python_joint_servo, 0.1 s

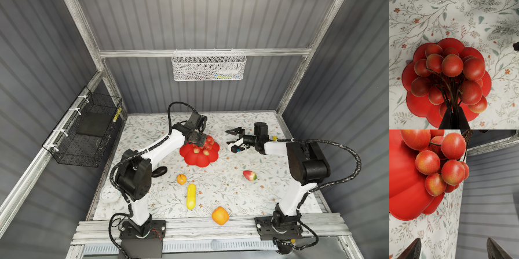R joints 5 106 53 22 -52 -101, 424 -131 125, 45 83 -32, 37 15 92, 72. L joints -36 104 86 -38 -2 -4, 389 34 163, 48 -30 -83, -52 -86 1, 5. Camera -131 68 860, 65 -1 -76, -3 -100 -1
right.servo_j([0.083, 1.845, 0.921, 0.378, -0.903, -1.770])
right.gripper.move(0.072)
left.servo_j([-0.622, 1.813, 1.508, -0.658, -0.036, -0.072])
left.gripper.move(0.005)

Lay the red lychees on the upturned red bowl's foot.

right.gripper.move(0.073)
left.servo_j([-0.619, 1.821, 1.507, -0.685, -0.036, -0.071])
left.gripper.move(0.000)
